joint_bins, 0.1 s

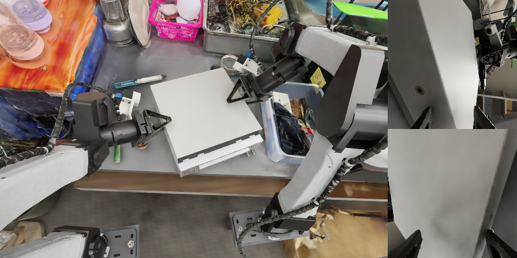R joints -11 117 91 -78 -40 -34, 349 -190 105, -7 66 -75, 27 -71 -65, 80. L joints -11 83 28 17 53 -48, 285 39 110, 32 -87 -38, -5 -41 91, 53. Camera 32 13 585, 43 -11 -89, -12 -99 6

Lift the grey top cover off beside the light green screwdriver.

127 123 128 128 126 127 218 123 118 129 122 116 134 143
